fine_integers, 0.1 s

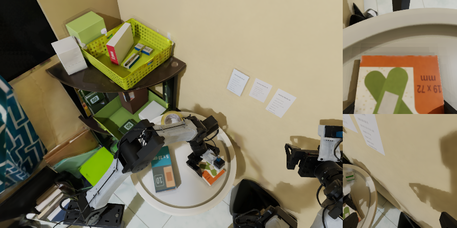R 188 -347 394, 83 2 -55, 2 -100 0, 95. L 210 -114 95, -44 -43 -79, -70 71 1, 87. Camera -83 31 960, 53 3 -84, 7 -100 1
18824,-34742,39375,-27530,-294,-14809,9452,20956,-11373,9476,9517,-23233,3180,8660

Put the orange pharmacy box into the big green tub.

18822,-34729,39385,-27524,-297,-14815,9460,20908,-11172,10282,9571,-23282,3051,8130
